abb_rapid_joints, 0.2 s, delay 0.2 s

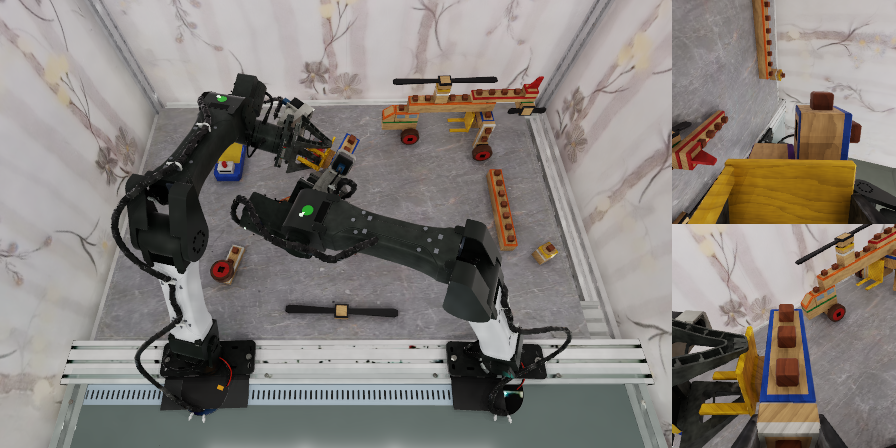R joints 71 118 111 -69 70 96, 301 36 256, 91 -26 -34, -37 -87 -33, 31. L joints -14 116 103 -61 72 -18, 374 58 241, -12 -94 -31, -3 -31 95, 65. Camera -127 9 879, 47 2 -88, 1 -100 -2
T_ROB_R: MoveAbsJ [71.0,118.0,111.5,-69.3,69.9,95.7], vmax, fine, tool0;
T_ROB_R: g_MoveTo 30.9;
T_ROB_L: MoveAbsJ [-14.5,115.9,102.6,-60.9,71.8,-18.2], vmax, fine, tool0;
T_ROB_L: g_MoveTo 65.0;

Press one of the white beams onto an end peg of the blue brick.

T_ROB_R: MoveAbsJ [71.2,117.3,109.7,-68.1,69.9,94.9], vmax, fine, tool0;
T_ROB_R: g_MoveTo 0.0;
T_ROB_L: MoveAbsJ [-14.2,115.9,102.0,-57.6,70.6,-19.7], vmax, fine, tool0;
T_ROB_L: g_MoveTo 24.3;
